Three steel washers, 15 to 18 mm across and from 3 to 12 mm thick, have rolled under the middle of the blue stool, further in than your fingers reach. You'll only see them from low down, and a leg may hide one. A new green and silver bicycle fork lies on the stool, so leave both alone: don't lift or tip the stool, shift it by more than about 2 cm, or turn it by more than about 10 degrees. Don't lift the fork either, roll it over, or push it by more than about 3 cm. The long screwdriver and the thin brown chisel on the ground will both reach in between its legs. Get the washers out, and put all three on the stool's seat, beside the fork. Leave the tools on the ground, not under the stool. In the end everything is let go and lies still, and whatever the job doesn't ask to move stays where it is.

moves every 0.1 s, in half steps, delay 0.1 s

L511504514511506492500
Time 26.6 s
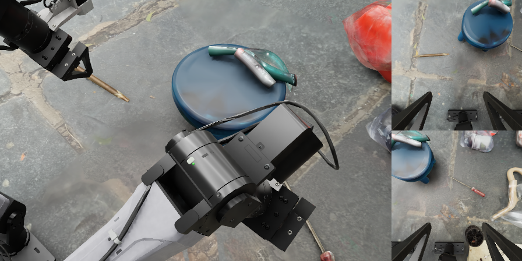C555 R524638323533587536575498434092 L446639390531589534576498435092

L524506527520512483500
L531506534530520476500
L538492538540526469500
L534506528542528466500
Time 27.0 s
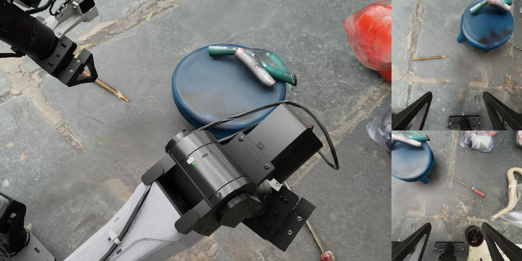C555 R524638323533587536575498434092 L448645393537585537573498431092

L531528517540532466500
L527532510535530470500
L528532514535530470500
L533532516540532469500
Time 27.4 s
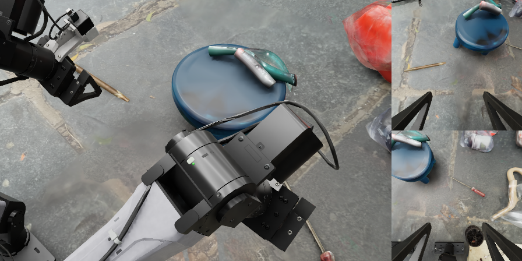C555 R524638323533587536575498434092 L449657393549577541565499424092

L528526514535530470500
L528526511537532472500
L528524514538532470500
L527524510535530473500
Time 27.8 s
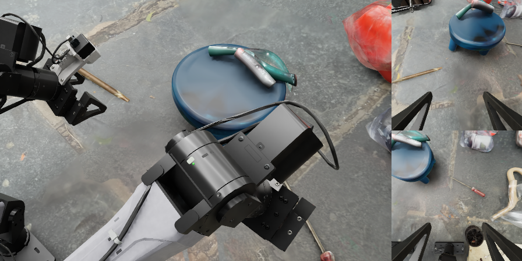C555 R524638323533587536575498434092 L450670393561568541557500418092

L524526507530526476500
L523526508528524477500
L518536504524524479500
L516548501520524477500
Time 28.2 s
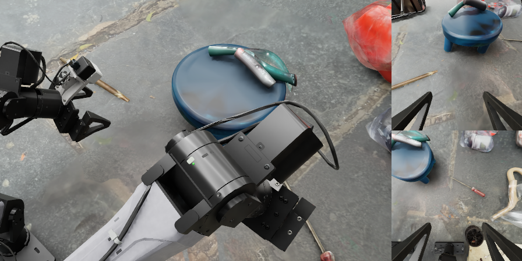C555 R524638323533587536575498434092 L451681392569561540550501413092

L516552501518524479500
L517546500518522479500
L518518504521520482500
L517506506521518482500
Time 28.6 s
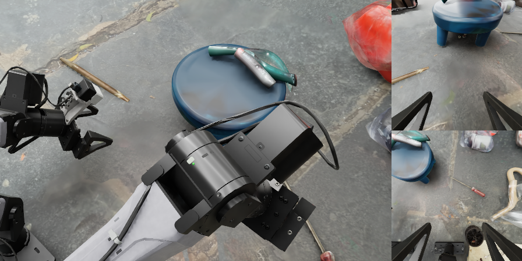C555 R524638323533587536575498434092 L451693391574558536545498411092

L516502507520516483500
L513512501513514484500
L511510497511514486500
L510504499511512486500
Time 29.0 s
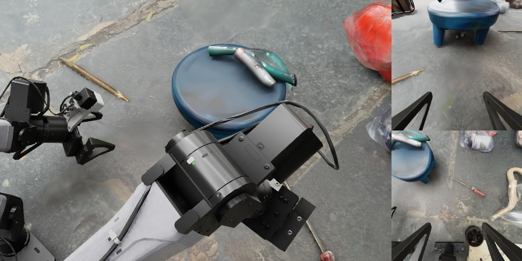C555 R524638323533587536575498434092 L451698391578553534541499409092

L510498499511512489500
L508500497508512489500
L508500497508510489500
L507504493506510489500
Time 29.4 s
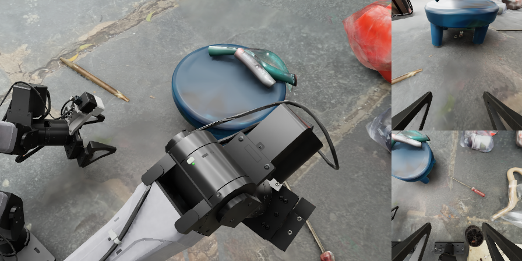C555 R524638323533587536575498434092 L452701391580550533539500408092

L507504493506510492500
L507496496506508492500
L507490496506508492500
L506488494506508492500
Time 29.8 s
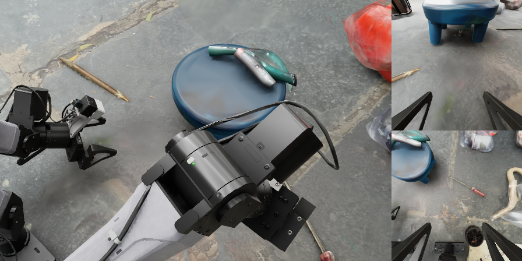C555 R524638323533587536575498434092 L452703391581549533538500407092

L504490493504508493500
L504492493501506493500
L504494493501506493500
L504494493500506494500
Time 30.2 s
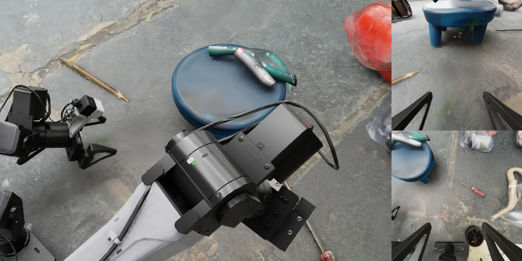C555 R524638323533587536575498434092 L452702391582548533537501407092

L503496494
L503498497
hold
hold
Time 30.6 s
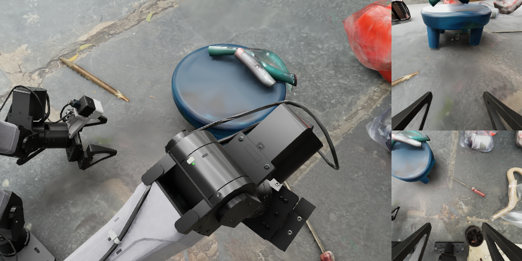C555 R524638323533587536575498434092 L453701390583546531534500406092

hold
hold
R516502507507490493500
R533504516517478486500
R545512520523468480500
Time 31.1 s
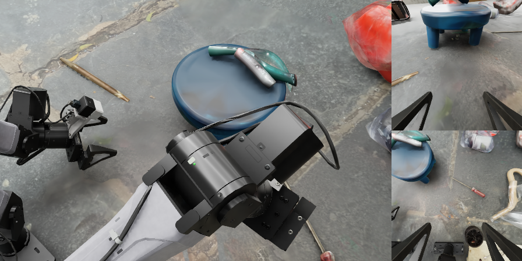C555 R526640324532587537577499436092 L453701390583546530534500406092

R549510521528460472500
R548518520527458473500
R547526516523460477500
R547536513520462483500
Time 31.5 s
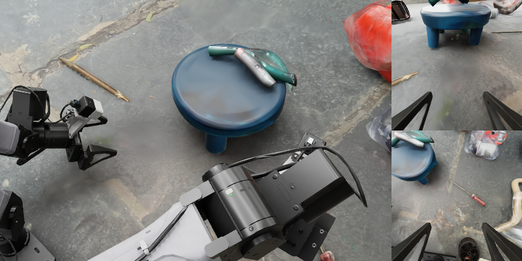C555 R533648323531582548585500447092 L453701390583546530534500406092

R547546510518460484494
R548560508518460487494
R545562506520460489500
R545558506521460487500
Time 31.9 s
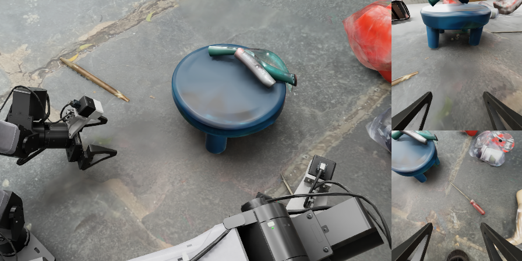C555 R539657321526579556590500457087 L453701390583546530534500406092

R545556506523458486500
R540552506521460487500
R544552504521458484495
R548550503523458483495
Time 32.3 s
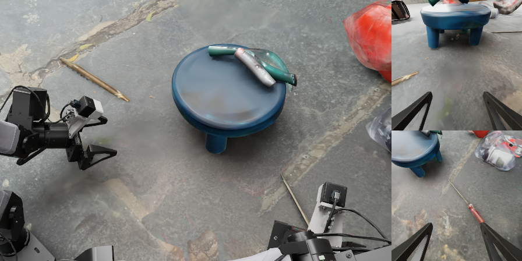C555 R548669318518574565597500474085 L453701390583546530534500406092

R542540503521462484500
R535542501523462492500
R533538501525462494500
R527532501524466499500
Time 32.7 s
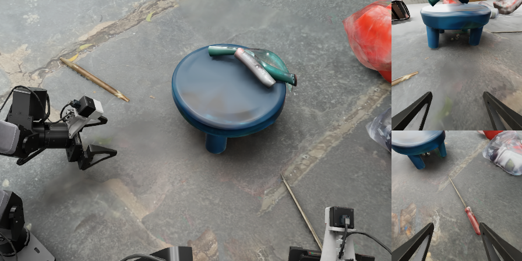C555 R556681316508569572600498491082 L453701390583546530534500406092

R520542500523468503495
R517544500524468504495
R517538500524472504500
R521544499520478506500
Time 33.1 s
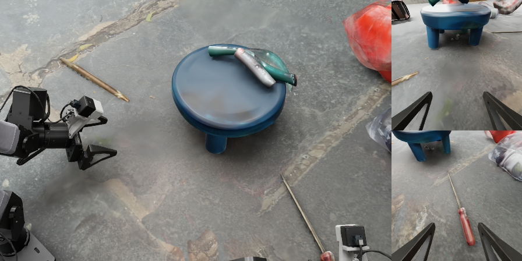C555 R562692314498564577600497505078 L453701390583546530534500406092

R521544499517482506500
R524540501516484504500
R518540501514490506493
R507534501511496508493
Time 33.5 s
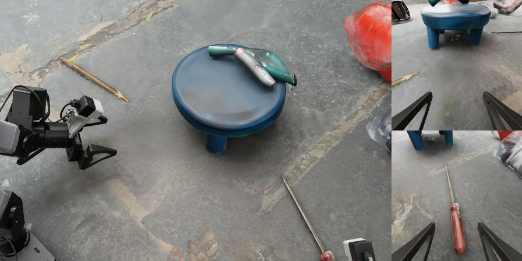C555 R568702313493563578599494514075 L453701391583546530534500406092

R500526503510500510500
R504518504510502507500
R508516503510502504500
R504516504510502507489
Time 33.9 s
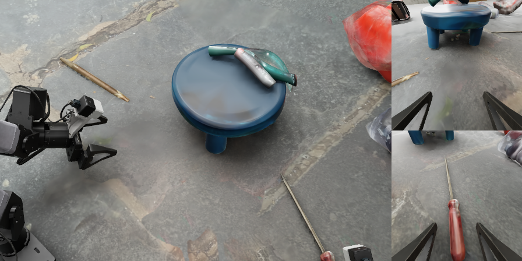C555 R569707313492562578599495515071 L453701391583546531534500406092

R500514503508502508489
R497512503508502508494
R496510504508502508500
R493514504508502511500
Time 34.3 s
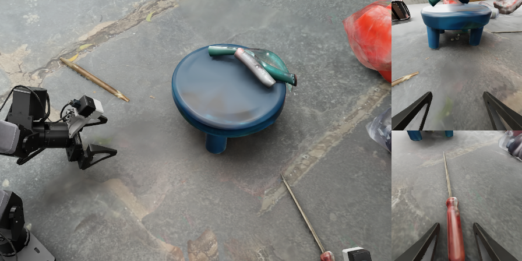C555 R569709313492562578599494515061 L453701391583546531534500406092

R490512504508502511500
R490508504508502511500
R490502504508502511500
R490502504508502511500
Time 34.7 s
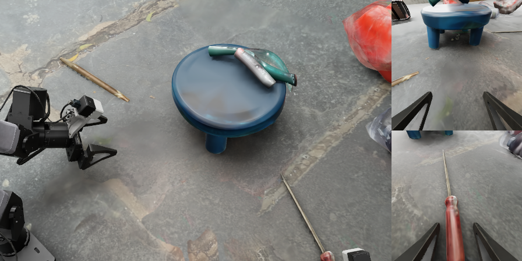C555 R570710313492562578599495515061 L453701391583546531534500406092

R490502504508502511500
R490502504508502511500
R490502504507502510500
R490502501504500510500
R492502500501500507500
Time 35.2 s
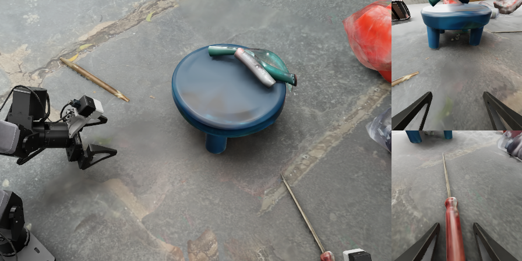C555 R569710313491559580599496514061 L453701391583546531534500406092

R492502500
R493500499
R494500497
R496500499
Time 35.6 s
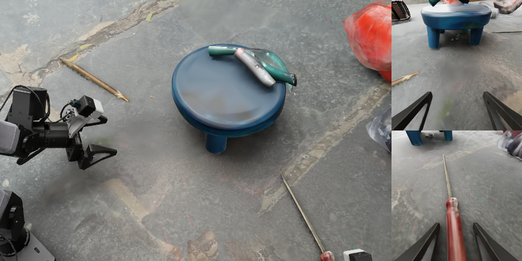C555 R569711314490558581599498514061 L453701391583546531534500406092

hold
hold
hold
R499500499497500500460
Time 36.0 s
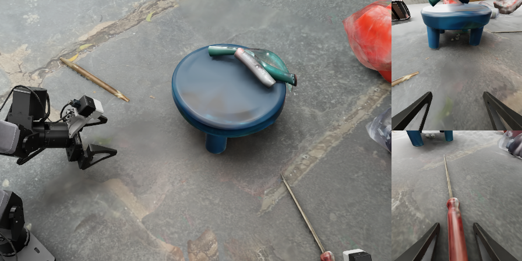C555 R568710314489558581599499514061 L453701391583546531534500406092

R499500499497500500460
R499500499500500500460
R500500500500500500475
R500500500500500500475
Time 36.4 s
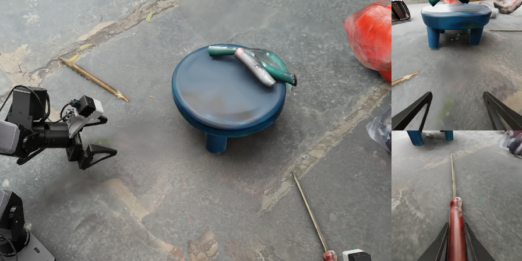C555 R568711314489559580599499514026 L453701391583546531534500406092

R500500500500500500475
R490476518497502500490
R479452538496502501490
R470440558496504496490
R470430578496502484490
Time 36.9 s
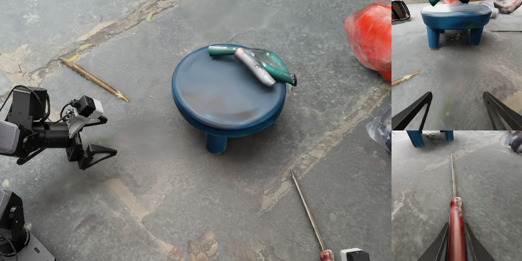C555 R564710316487560579599505513026 L453701391583546531534500406092

R486428574499504476490
R490434572503508475490
R487444569507512476490
R477450574507512479490
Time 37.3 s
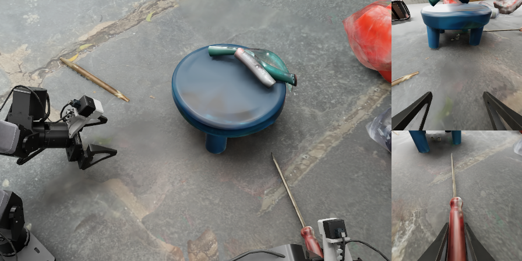C555 R556706326489564576599502513026 L453701391583546531534500406092

R477448582510512479490
R483442588513512479490
R489440582516512479490
R493440586517514477490
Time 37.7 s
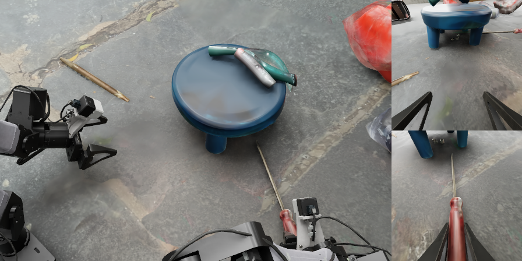C555 R546705335490566575599502511026 L453701391583546531534500406092

R496440589518516479490
R501440581518514479490
R510440586521514479490
R516442595521514479490
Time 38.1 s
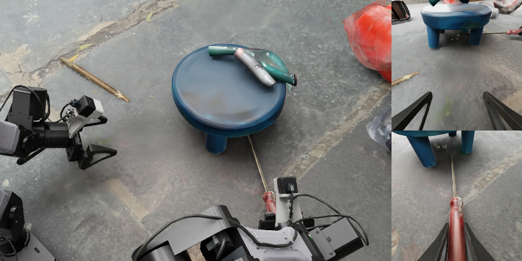C555 R539705345493566575600503507026 L453701391583546531534500406092

R518444586521512479490
R516450592524508479490
R517462591527508482490
R520464579525506483490
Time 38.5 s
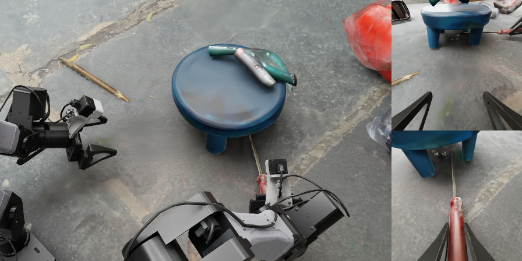C555 R536705356496565576600502503026 L453701391583546531534500406092

R516474578528504483490
R514478571530504484490
R517474559528504483490
R514472554525500486490
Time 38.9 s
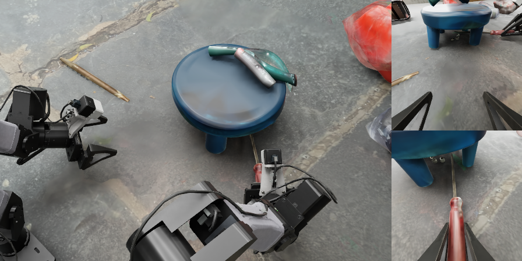C555 R534708364498562579600502501026 L453701391583546531534500406092

R513468547525500486490
R510470544524498487490
R507472541523498489490
R507470538521496487490
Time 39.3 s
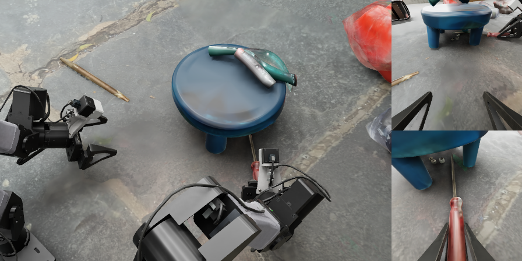C555 R534710367498560580600503500026 L453701391583546531534500406092

R506472531518496490490
R503474525514494492490
R500480520510494493490
R500480520510494493490
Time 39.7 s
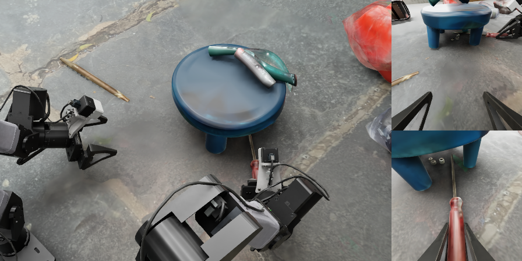C555 R534710367498560580600503500026 L453701391583546531534500406092

R499478521507492493490
R497478520503492494490
R497478520503492494490
R497478520504494493490
R500478520507494493490
R500478520507494493490
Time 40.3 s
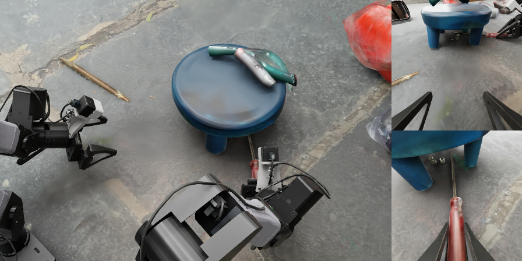C555 R534710367497561579600504501026 L453701391583546531534500406092

R500478520507494493490
R501478518507496493490
R506480514507496493490
R511480511507498493490
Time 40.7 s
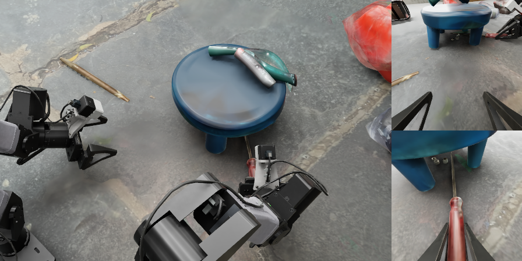C555 R532710368495561579600505503026 L453701391583546531534500406092

R514480508507500493490
R514482508507500493490
R511484508506500494490
R510484507506500494490
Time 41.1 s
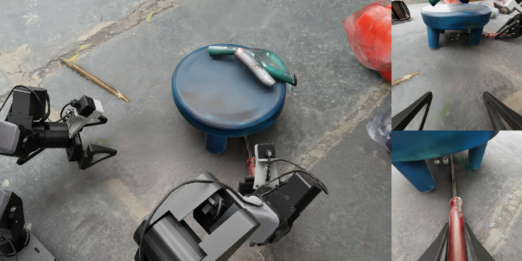C555 R532710369495561579600504504026 L453701391583546531534500406092

R510486507506500494490
R507488504504500496490
R506490503
R503490503
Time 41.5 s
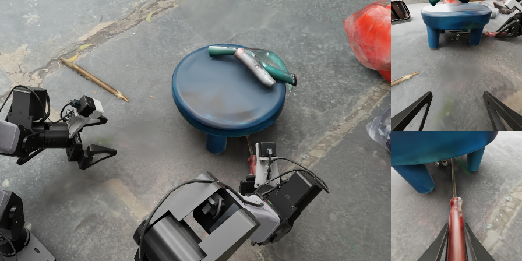C555 R533709369496560580600502504026 L453701391583546531534500406092

R503492503
R501494501
R501494501
R499494501
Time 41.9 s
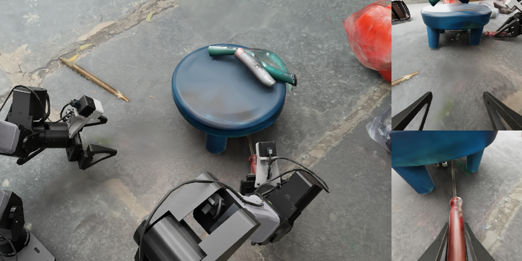C555 R533709369496559580600502504026 L453701391583546531534500406092

R499494501
R500496500
R500496500
R500496500
R499496501
R496504496489500497490
R493510487475502497490
R493510487473500499490
R487512487475498500490
R480530483476494507490
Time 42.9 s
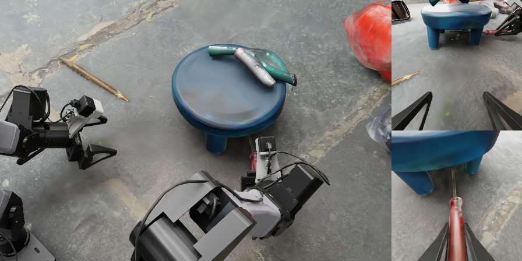C555 R534707370497562578600499505026 L453701391583546531534500406092

R475544477476490513490
R477544475477486514490
R477546475480482517490
R476548473482476518490
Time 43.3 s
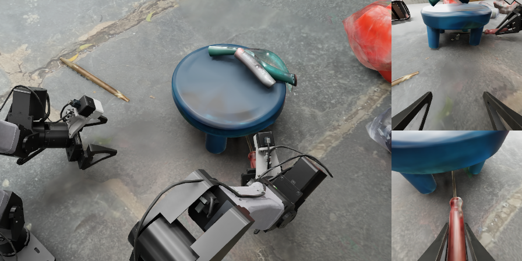C555 R533705370493566575599497512026 L453701391583546531534500406092

R470556473482472521490
R470556470482470521490
R467556467482470521490
R465556467480470523490
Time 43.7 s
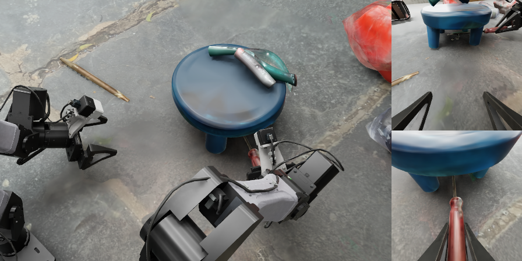C555 R535705371484566573597496524026 L453701391583546531534500406092

R463556466480470523490
R463554466479468524490
R462554465479468524490
R459554462477468525490
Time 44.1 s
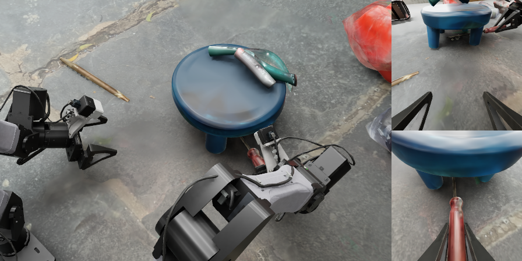C555 R536704371474567569592494540026 L453701391583546531534500406092

R455552460476466527490
R456550462475462531490
R459548465473458533490
R469552472475458528490
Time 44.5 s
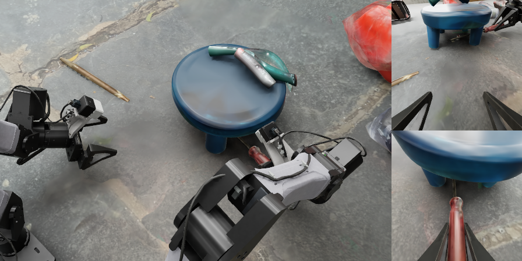C555 R539704373466568565584492553026 L453701391583546531534500406092

R472554475475460525490
R470560476477466520490
R469566477479472516490
R465546462475486520490
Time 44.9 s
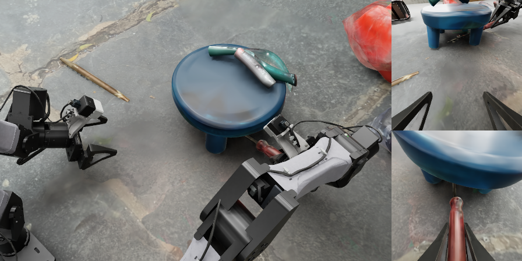C555 R545703377458568560573486566026 L453701391583546531534500406092

R466524455472498525490
R470484436466512531490
R479446425465522533490
R503446415470532524490
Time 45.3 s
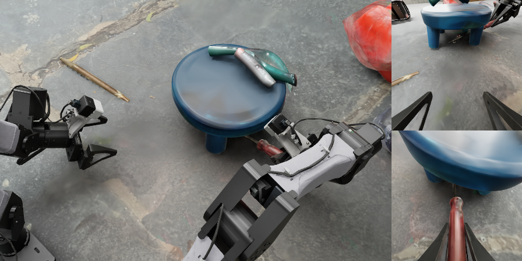C555 R545701375456569557573489568026 L453701391583546531534500406092

R527446411479538513490
R517466426483530511490
R509498421484532513490
R501526414483534517490
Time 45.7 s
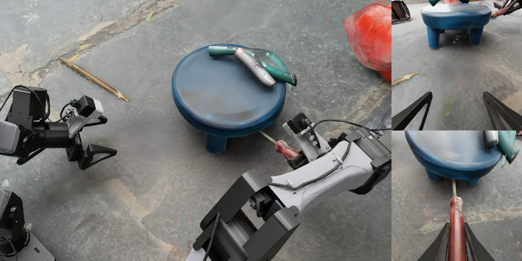C555 R553689366469570564582486555026 L453701391583546531534500406092

R490536419483530520490
R494522415486530514490
R494514409487532513490
R484512405489532514490
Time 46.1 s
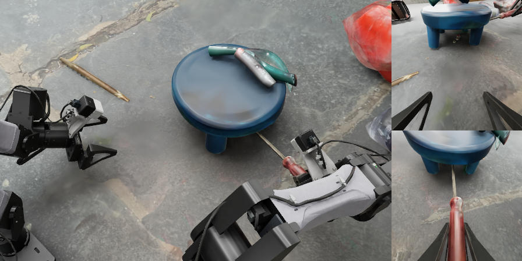C555 R553692355476571566589489544026 L453701391583546531534500406092

R477514401487532516490
R470518400487532516490
R463522398487530518490
R465524422487524518490
